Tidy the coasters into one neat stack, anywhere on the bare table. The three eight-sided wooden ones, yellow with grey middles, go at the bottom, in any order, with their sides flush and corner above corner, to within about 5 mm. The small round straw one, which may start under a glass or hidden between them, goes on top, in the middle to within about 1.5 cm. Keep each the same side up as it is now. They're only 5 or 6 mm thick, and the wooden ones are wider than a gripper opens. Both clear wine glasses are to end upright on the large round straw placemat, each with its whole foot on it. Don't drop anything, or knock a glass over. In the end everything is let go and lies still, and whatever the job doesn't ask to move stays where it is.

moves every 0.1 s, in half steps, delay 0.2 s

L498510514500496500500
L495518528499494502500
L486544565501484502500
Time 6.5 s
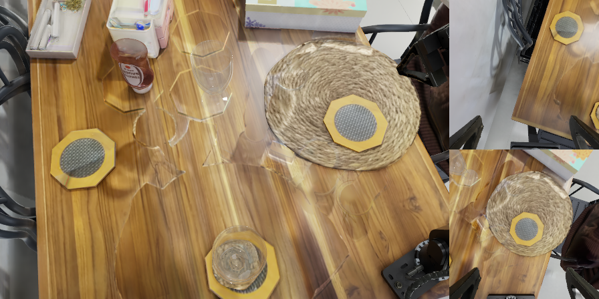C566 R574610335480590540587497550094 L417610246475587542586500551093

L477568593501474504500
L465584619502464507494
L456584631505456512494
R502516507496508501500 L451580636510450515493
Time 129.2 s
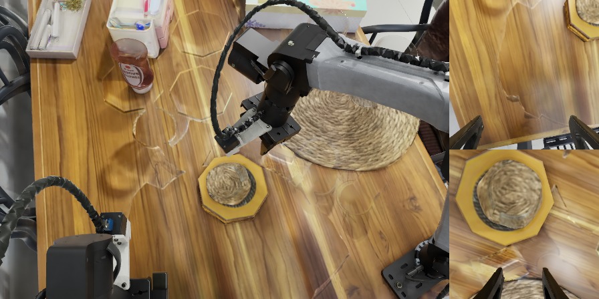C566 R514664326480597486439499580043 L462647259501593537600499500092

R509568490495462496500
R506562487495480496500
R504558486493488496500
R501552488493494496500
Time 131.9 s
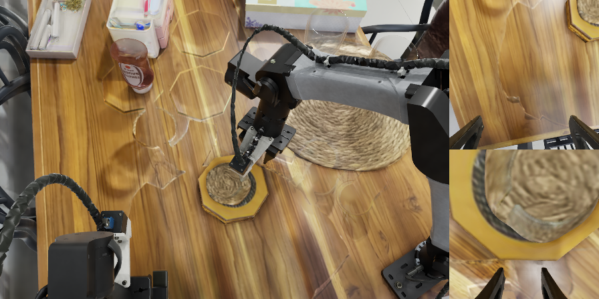C566 R515678325486597479418500557041 L462648259500593536600500500092

R485498500
R483496502
R486494505
R490492506501506502500
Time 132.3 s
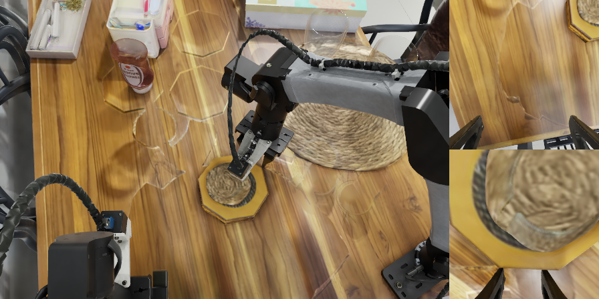C566 R514679324487597478417501556041 L462648259500593536600500500093

R492492506501506502500
R492492506501506502500
R492492506
R492492506
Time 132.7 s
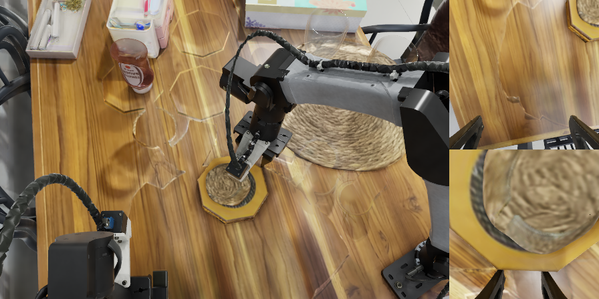C566 R513679324487597478417501556041 L462648259500593536600500500093

R494494507
R496496505
R497498503
hold
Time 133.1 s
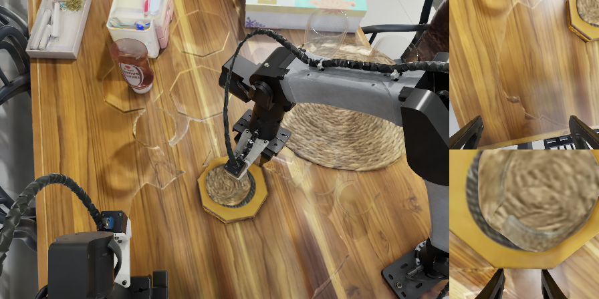C566 R512678324486597479418501558041 L462648259500593536600500500093

hold
hold
R496500499
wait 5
R496500499
R497500497
R495500496
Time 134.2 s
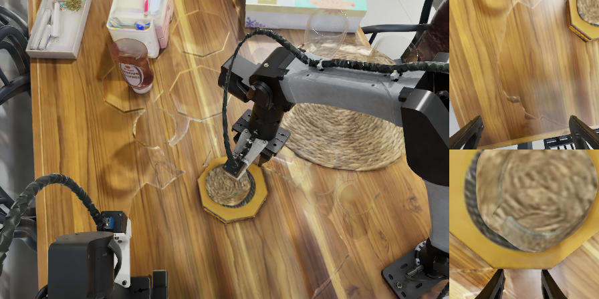C566 R512678324486597479418500558041 L462648259500593536600500500093

R497500497
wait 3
R503496503
R504494507
R509476513
R515458521
R524432519499502498500
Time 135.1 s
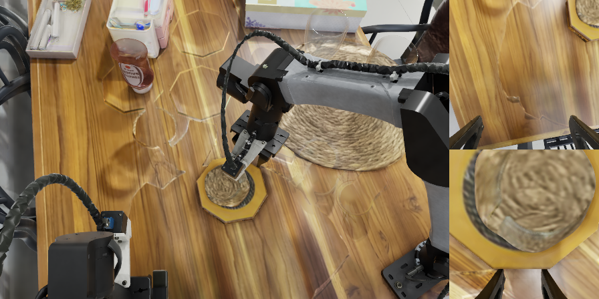C566 R511678324485597480418499558041 L462648259500593536600500500093

R533412515499504496500
R558412501500530492507
R580418487503554488507
R596430476506576487511
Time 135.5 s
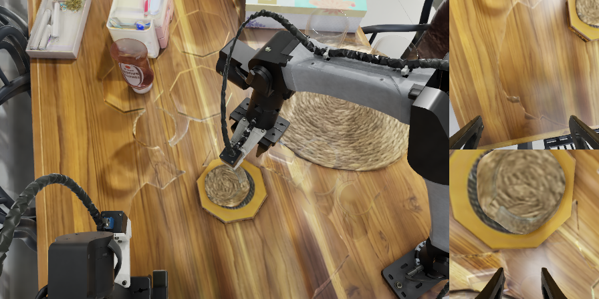C566 R511670327484597481420499560043 L462648259500593536600500500093

R599448477508588486507
R593464484509594488511
R587472493511598491507
R583472498511600497511
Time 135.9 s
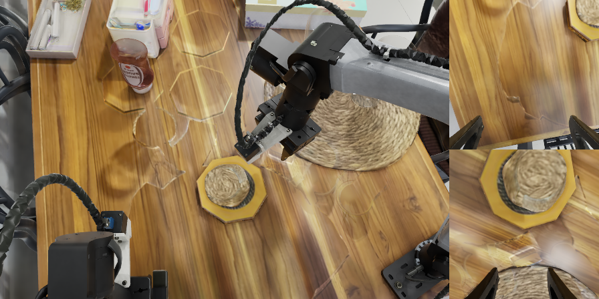C566 R524660322483598487443501582056 L462648259500593536600500500093

R581470501513600499507
R581470499514600504511
R581472499513600506507
R582474495510600509511
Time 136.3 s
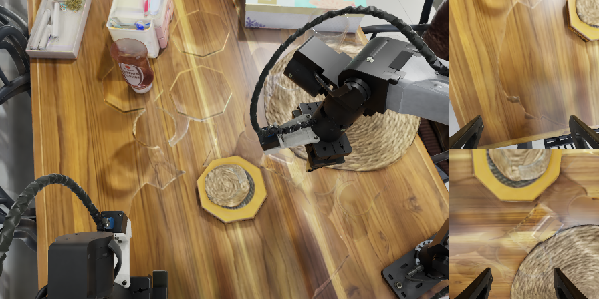C566 R537655317482598498486499599069 L462648259500593536600500500093

R582472495509600511508
R582474495509598513511
R580476495508596515507
R574482495505586512508
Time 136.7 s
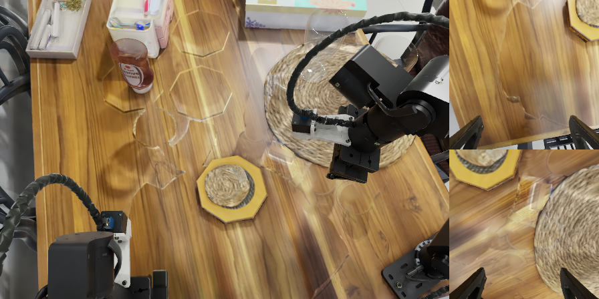C566 R550651313480597511532496595083 L462648259500593536600500500093

R568486496503576511500
R552494500502556507500
R541500501503542503500
R528502504504526501500
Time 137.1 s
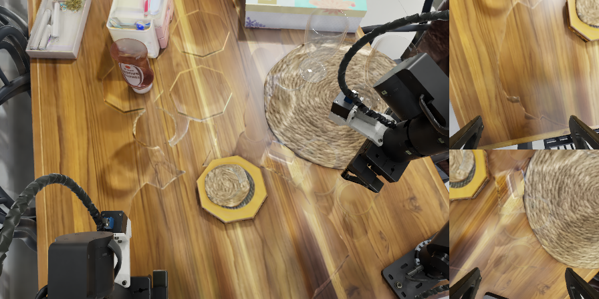C566 R559646311477595521566500575092 L462648259500593536600500500093

R521504508504518499500
R516504509505512497500
R516504511505508495500
R516502511505508495500
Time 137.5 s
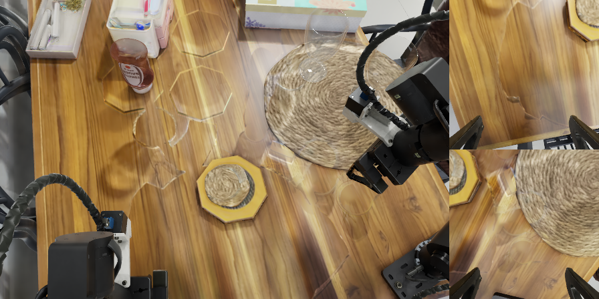C566 R561646309477595522574502567092 L462648259500593536600500500093

R514502510505506495500
R512502508505504497500
R509502506
R503500505
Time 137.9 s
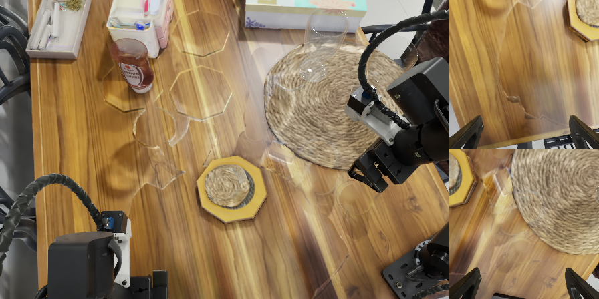C566 R563647310479595523576500565092 L462648259500593536600500500093

R499498504
R497498503
R496498501
R496498501
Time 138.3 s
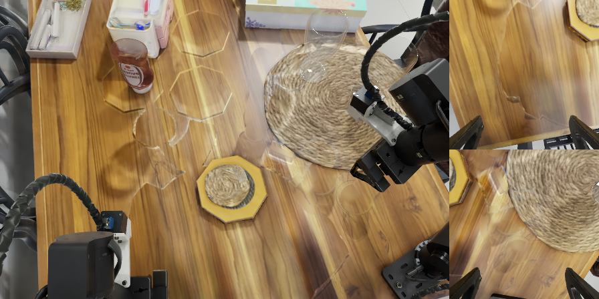C566 R564647310480595525577499564092 L462648259500593536600500500093

R498498501
hold
hold
hold
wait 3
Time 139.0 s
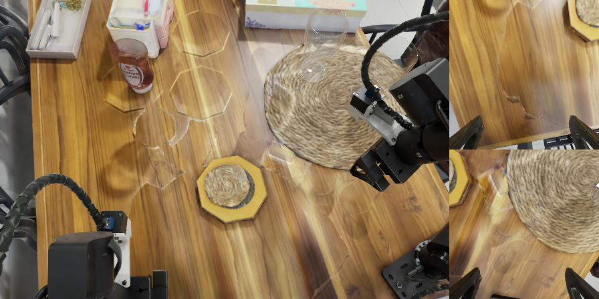C566 R564647311480595525577499564092 L462648259500593536600500500093

hold
hold
hold
hold
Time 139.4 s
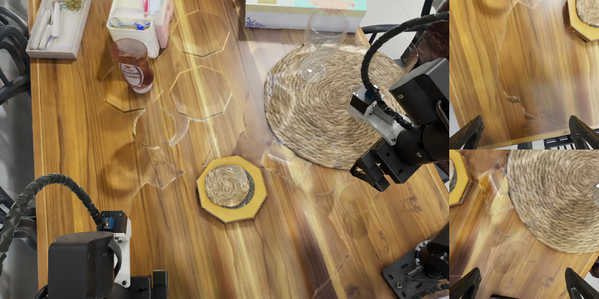C566 R564647311480595525576499565092 L462648259500593536600500500093

hold
hold
hold
hold
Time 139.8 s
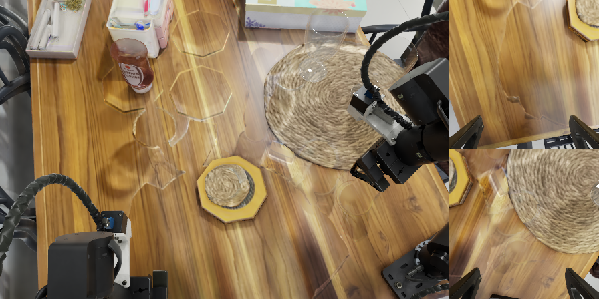C566 R564647311480595525576499565092 L462648259500593536600500500093

done
